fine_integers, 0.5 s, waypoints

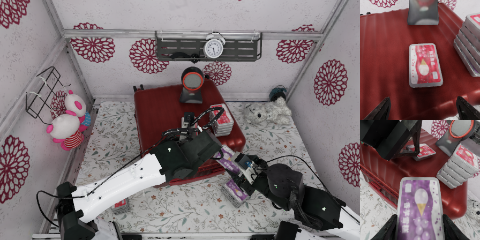R 189 -110 281, 75 53 -40, 66 -67 35, 59. L 272 39 297, 82 -6 -57, -6 -100 1, 86. Camera -121 77 879, 64 -2 -77, -1 -100 1
18927,-11030,28098,-22105,-12227,-16508,5949,27247,3896,29708,27498,-807,14375,8629

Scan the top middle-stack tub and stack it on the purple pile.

16460,-16053,15583,-23990,-8674,-12226,4844,29437,3017,30145,27428,-582,15089,8776
